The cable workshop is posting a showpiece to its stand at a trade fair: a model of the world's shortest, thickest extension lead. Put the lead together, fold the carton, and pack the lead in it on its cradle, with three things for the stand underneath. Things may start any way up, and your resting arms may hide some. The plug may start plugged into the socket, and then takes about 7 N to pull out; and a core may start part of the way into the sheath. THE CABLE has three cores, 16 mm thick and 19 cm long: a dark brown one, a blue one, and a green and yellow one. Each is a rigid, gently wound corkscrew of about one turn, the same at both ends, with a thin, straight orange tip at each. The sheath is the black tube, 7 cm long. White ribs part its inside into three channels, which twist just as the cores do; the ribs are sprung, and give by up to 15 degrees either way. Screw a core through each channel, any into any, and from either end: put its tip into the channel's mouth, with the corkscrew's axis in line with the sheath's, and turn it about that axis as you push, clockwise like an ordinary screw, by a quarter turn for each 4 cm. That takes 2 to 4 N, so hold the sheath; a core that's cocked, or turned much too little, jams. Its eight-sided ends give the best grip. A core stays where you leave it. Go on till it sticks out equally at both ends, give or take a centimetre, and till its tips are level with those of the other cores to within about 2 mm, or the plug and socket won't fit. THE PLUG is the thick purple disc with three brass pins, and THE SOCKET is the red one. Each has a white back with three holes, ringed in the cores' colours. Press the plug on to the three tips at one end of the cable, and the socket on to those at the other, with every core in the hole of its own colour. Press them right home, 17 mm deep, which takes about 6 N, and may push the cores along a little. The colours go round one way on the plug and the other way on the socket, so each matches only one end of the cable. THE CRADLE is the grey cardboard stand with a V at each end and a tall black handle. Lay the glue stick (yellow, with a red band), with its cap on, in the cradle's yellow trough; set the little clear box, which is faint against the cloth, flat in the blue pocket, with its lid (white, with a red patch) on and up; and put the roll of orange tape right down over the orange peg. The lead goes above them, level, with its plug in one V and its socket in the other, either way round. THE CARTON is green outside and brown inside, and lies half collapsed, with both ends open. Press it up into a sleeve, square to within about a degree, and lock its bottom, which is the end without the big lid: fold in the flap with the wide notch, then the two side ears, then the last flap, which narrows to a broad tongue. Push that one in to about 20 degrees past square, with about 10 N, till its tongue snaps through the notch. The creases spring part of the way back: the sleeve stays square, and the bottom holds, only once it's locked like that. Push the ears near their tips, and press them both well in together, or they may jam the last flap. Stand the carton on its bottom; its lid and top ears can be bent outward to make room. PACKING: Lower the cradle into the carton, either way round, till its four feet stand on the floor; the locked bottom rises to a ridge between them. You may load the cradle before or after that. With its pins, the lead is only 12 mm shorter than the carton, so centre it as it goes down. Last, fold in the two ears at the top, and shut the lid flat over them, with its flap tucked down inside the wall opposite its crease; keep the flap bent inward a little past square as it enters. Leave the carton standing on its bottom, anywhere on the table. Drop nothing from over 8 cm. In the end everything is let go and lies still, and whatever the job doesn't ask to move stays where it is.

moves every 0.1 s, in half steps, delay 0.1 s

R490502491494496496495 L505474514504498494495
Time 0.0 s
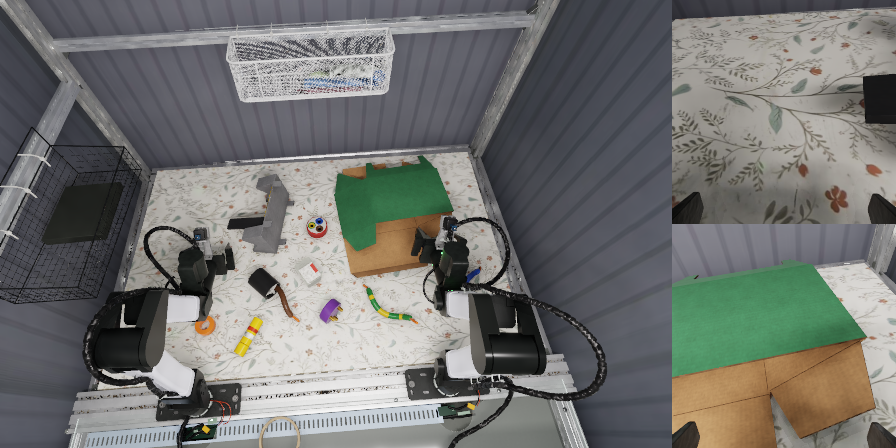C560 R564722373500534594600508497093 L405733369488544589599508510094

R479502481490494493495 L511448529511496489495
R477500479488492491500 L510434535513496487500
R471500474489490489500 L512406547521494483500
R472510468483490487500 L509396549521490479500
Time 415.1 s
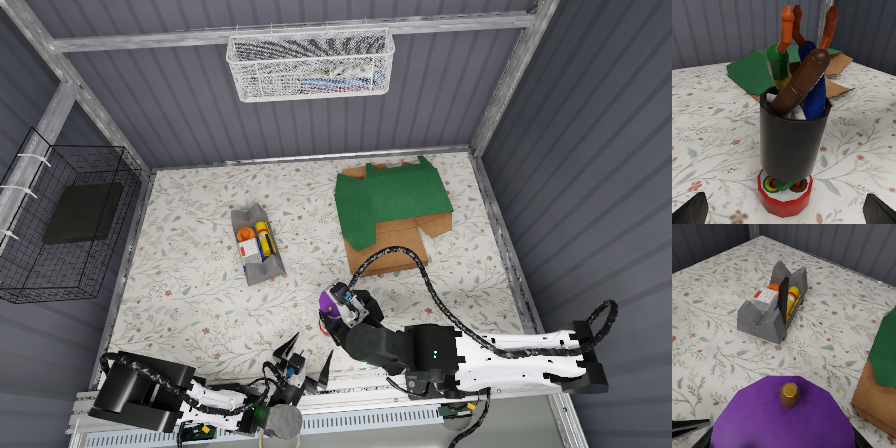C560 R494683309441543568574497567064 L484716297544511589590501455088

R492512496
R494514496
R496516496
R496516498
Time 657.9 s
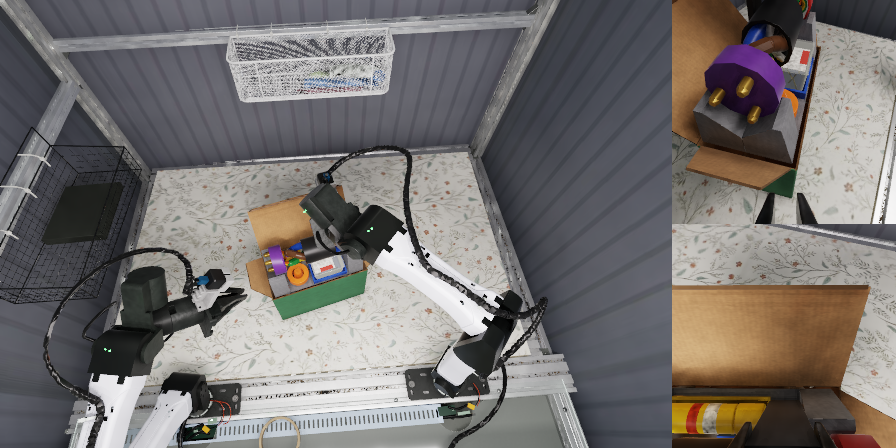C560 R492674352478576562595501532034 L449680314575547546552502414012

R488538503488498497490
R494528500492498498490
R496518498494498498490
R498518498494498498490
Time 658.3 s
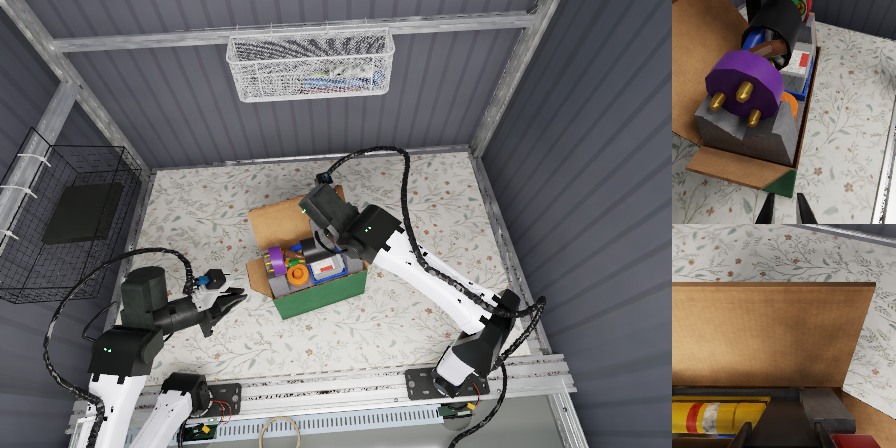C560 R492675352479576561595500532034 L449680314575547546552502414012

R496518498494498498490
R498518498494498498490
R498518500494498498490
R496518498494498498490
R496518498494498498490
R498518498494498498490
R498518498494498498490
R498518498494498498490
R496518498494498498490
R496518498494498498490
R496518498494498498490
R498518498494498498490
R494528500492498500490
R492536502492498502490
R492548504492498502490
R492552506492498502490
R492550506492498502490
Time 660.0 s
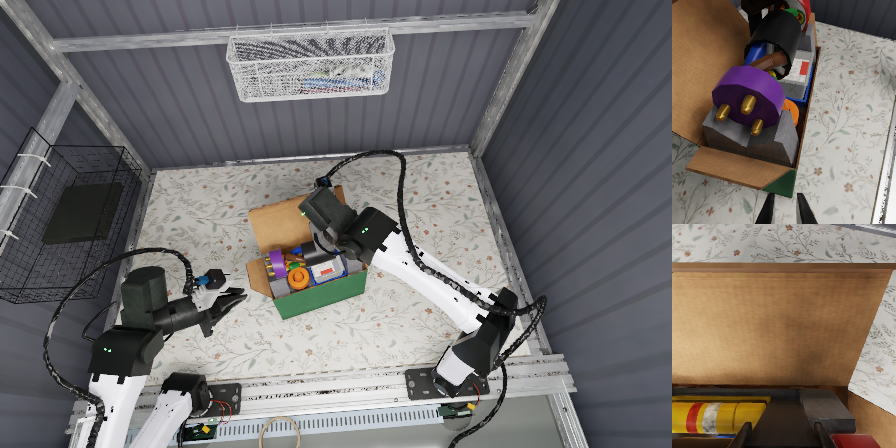C560 R492682353480578559595500533034 L449680314575547546552502414012

R490546507494498504490
R490544505496498504490
R492548504496498506490
R494554502
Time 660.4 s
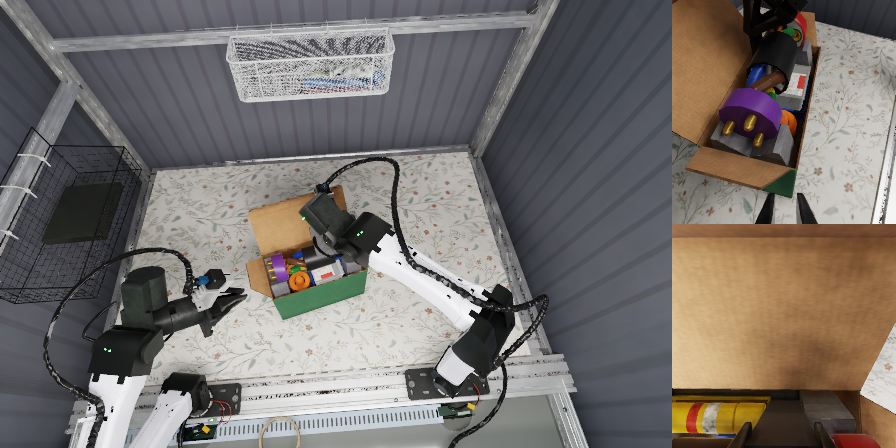C560 R491689353480579557595500533034 L449680314575547546552502414012

R496558500
R496534500500498506490
R494524500502498508490
R492516502504498508490
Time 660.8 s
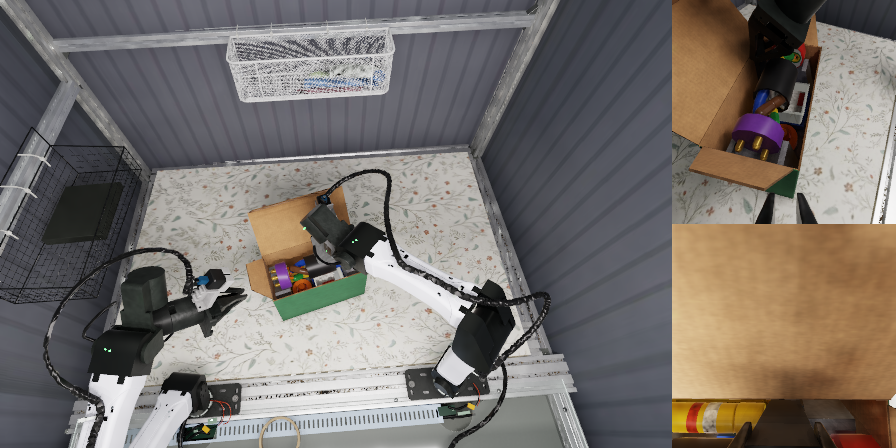C560 R492699353481581556595499533034 L449680314575547546552502414012

R494520500502498508490
R498512498502498506490
R498508496500498506490
R496504498502498506490
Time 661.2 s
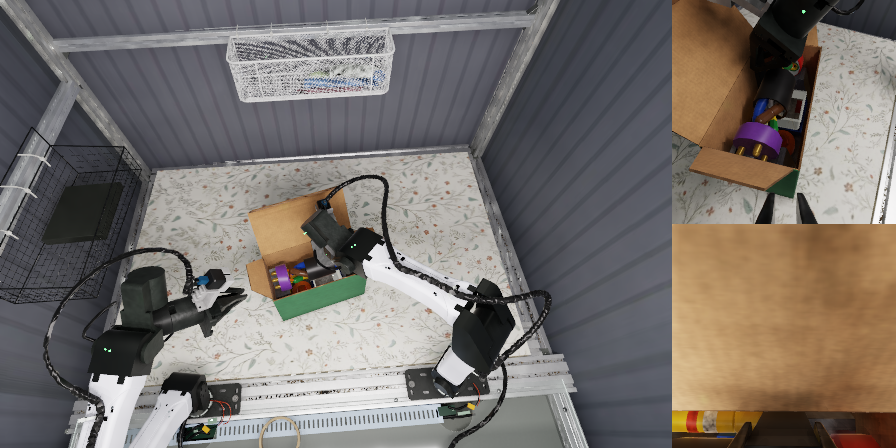C560 R491703354481580556595500533034 L449680314575547546552502414012

R498506496502500506490
R498508496
R500508494
R498504494
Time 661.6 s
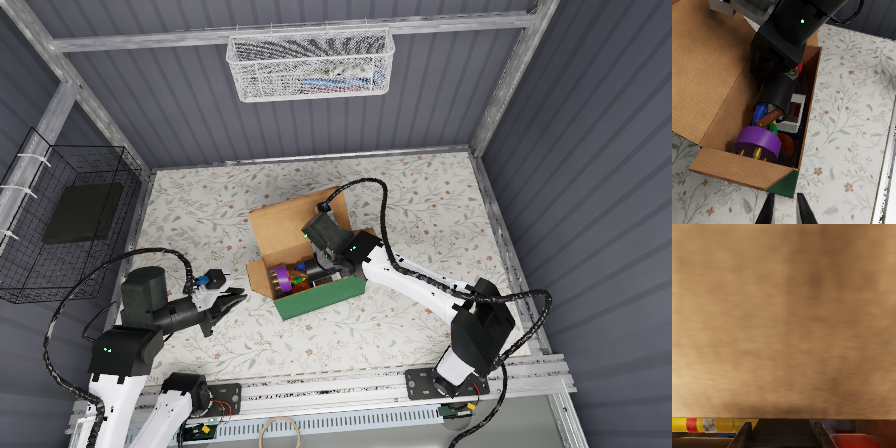C560 R491706354480580557595500532034 L449680314575547546552502414012

R498500496
R500496496
R500494496500500502490
R502498494498500500490
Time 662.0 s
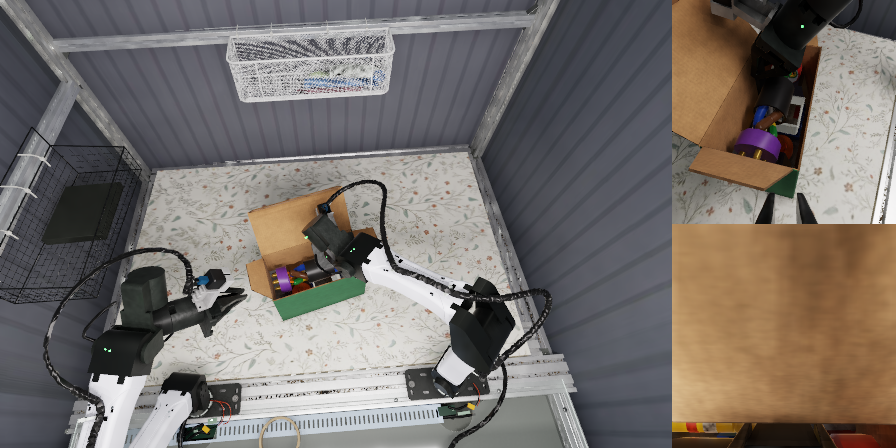C560 R491707354480580557595501532034 L449680314575547546552502414012

R502498494
R502498494
R502498494
R502496494
R504496496
R502496496
R502498494
R502496494
R502496494
R502496496
R502498494
R502496494
R502498494
R500494498500490502490
R498494500500482502490
R494492504500470502490
R492490506500462504490
R488488505502456504490
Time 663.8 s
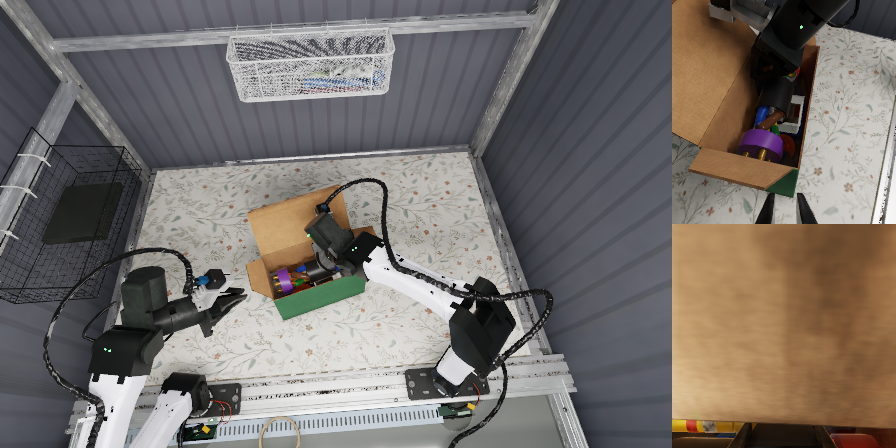C560 R491708355476580555592501540034 L449680314575547546552502414012

R484490503502452504490
R478490503502450502490
R474492503500448502490
R472488503500448504490
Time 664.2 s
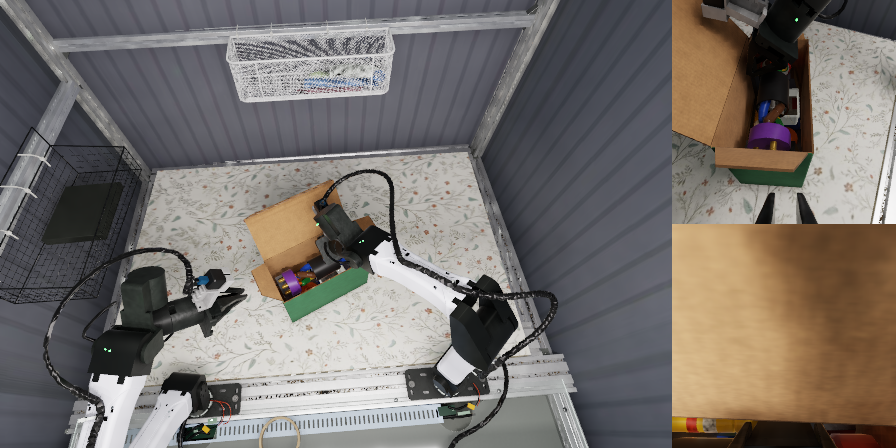C560 R491707358467580551583499555034 L449680314575547546552502414012

R470486502500446504490
R468488496498446504490
R468492492496444504490
R469498488494444504490
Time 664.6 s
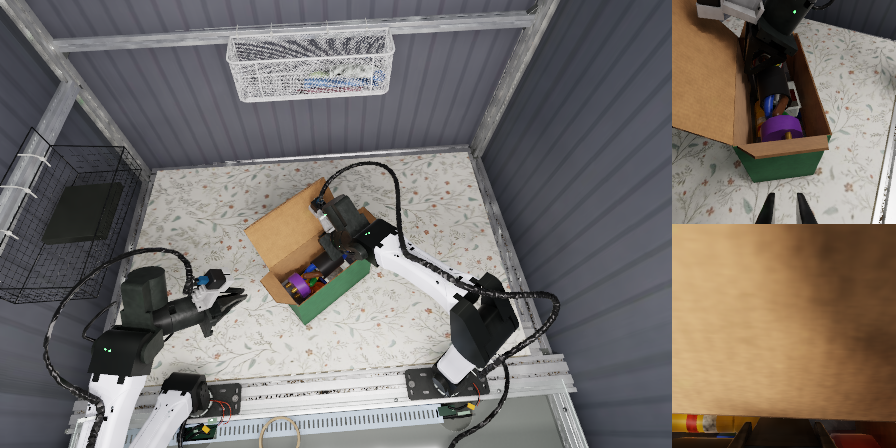C560 R490706360458579544571498570034 L449680314575547546552502414012

R469500484492444502490
R471502480492444502490
R471502476490444501490
R475504475488444503490
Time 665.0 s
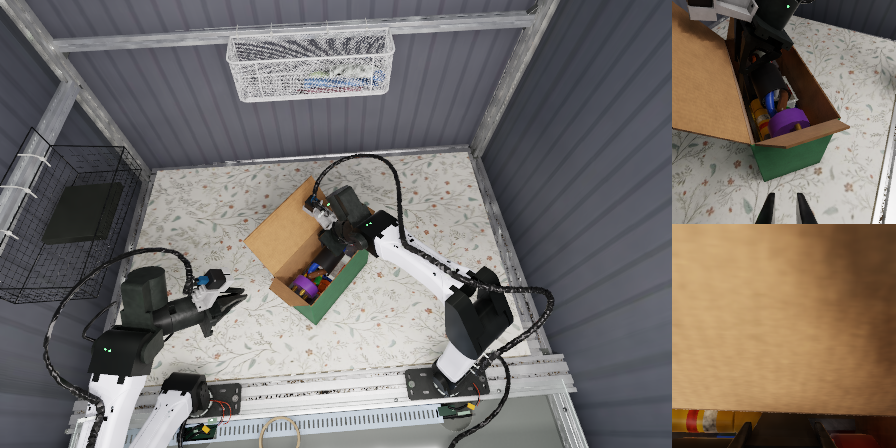C560 R488706361451579536555496583034 L449680314575547546552502414012

R475504473488444501490
R478506467486444501490
R480506461486446501490
R482508457484446503490
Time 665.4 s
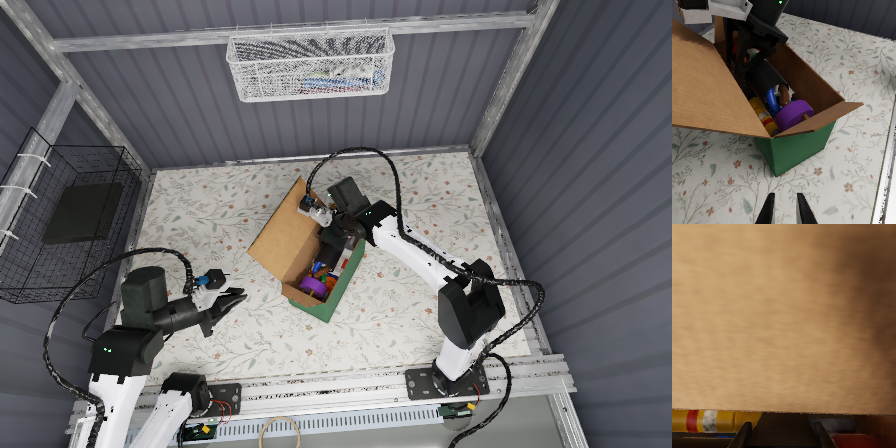C560 R486705363445579527538494592034 L449680314575547546552502414012

R484510453482446503490
R486510453482446503490
R487510451480448503490
R489510447480448503490
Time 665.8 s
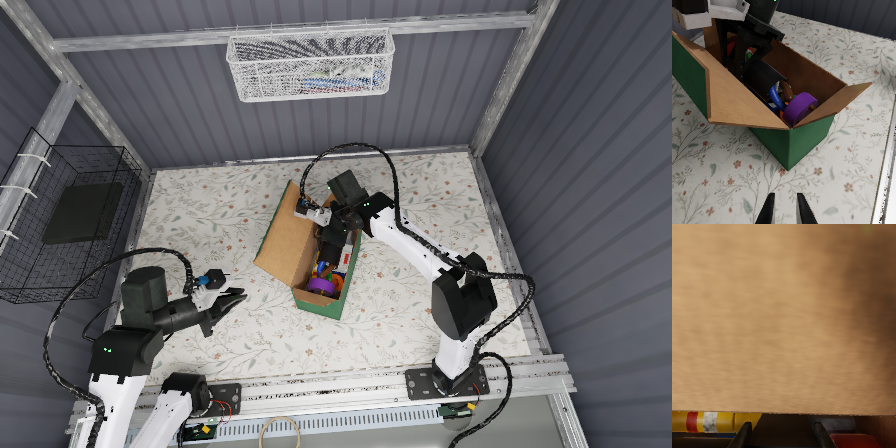C560 R485706363442580518519492598034 L449680314575547546552502414012

R491508445478448503490
R493512444478450503490
R495514442476450501490
R497524442474462503490
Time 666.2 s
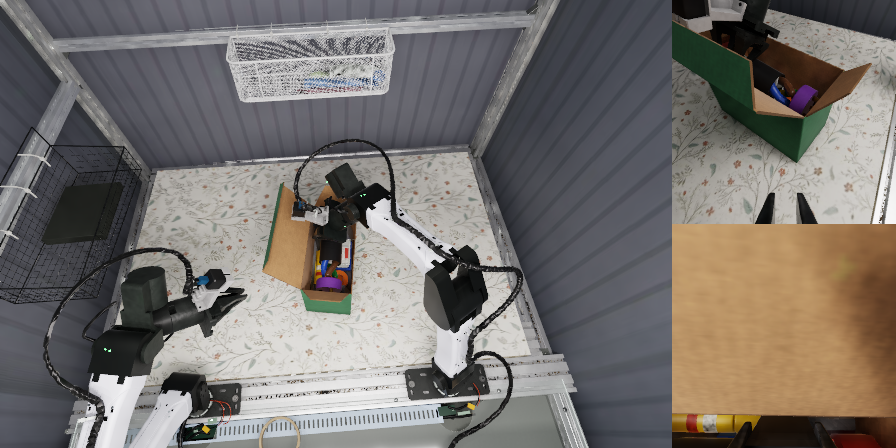C560 R483706363441580509501490599034 L449680314575547546552502414012

R501528444472472503490
R503534444472480501490
R505540446470484500490
R507544446470486498490
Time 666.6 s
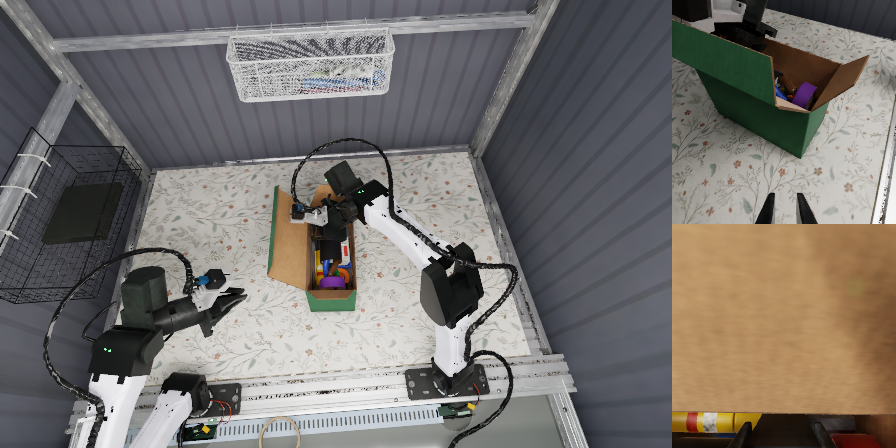C560 R482705363439579506494489599034 L449680314575547546552502414012

R507546446470486498490
R507546448470486498490
R507546446470486496490
R509540446470488496490
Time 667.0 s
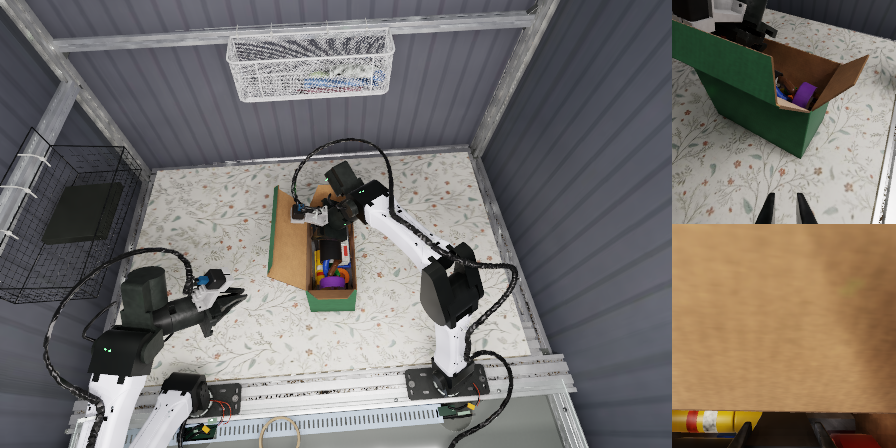C560 R483705363439579505494489599034 L449680314575547546552502414012

R509536444472488495490
R509536444472488495490
R509536444472488495490
R511536446472488495490
R511536446472488495490
R511536448472488495490
R511536448472488495490
R511536448472490495490
R511536446472490495490
R511536448472490495490
R511536448472490495490
R513536449472490495490
R513536449472490495490
R511536448472490495490
R500500500500500500490
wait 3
R500502496
R500502496
R500510500492500500490
R504526506478504497490
R504534508472506497490
R504532506472504497490
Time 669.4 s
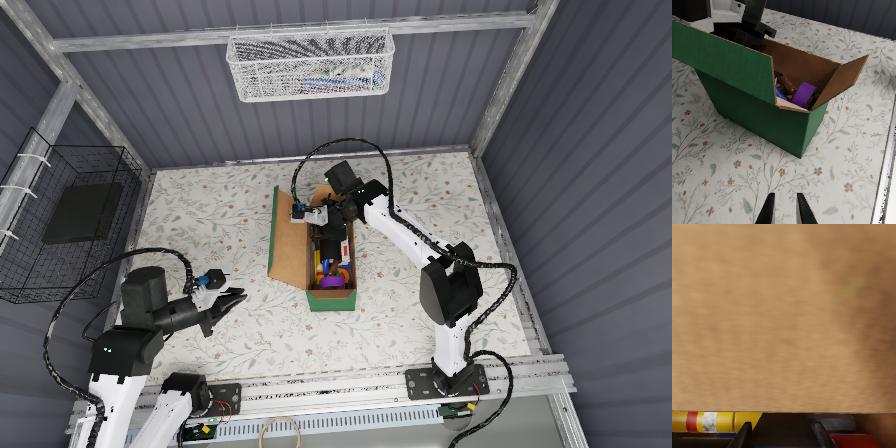C560 R482706364439579504496492600034 L449680314575547546552502414012

R506526496478502499490
R505520488482500499490
R505518486484498499490
R505518486484498499490
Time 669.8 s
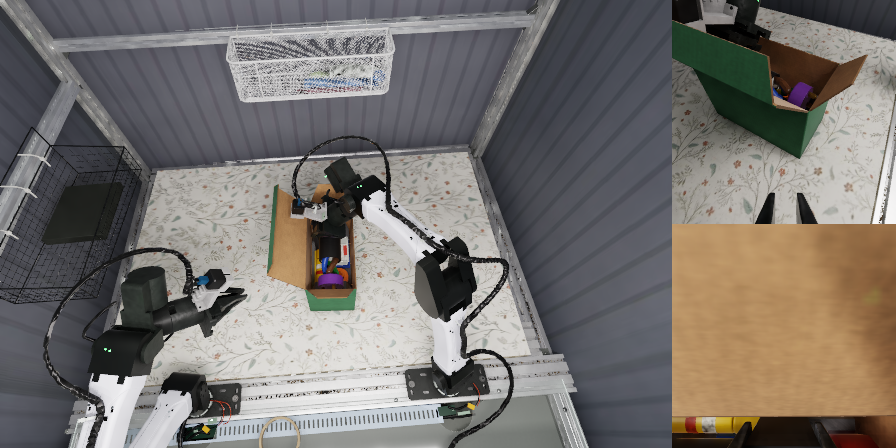C560 R482707365439579503497495600034 L449680314575547546552502414012

R505520486484498499490
R505518486484498499490
R505518486484498499490
R505518486484498499490
R505518486484498499490
R505518486484498499490
R503518486484498497490
R503516484486498497490
R501514482488498497490
R501512482490498497490
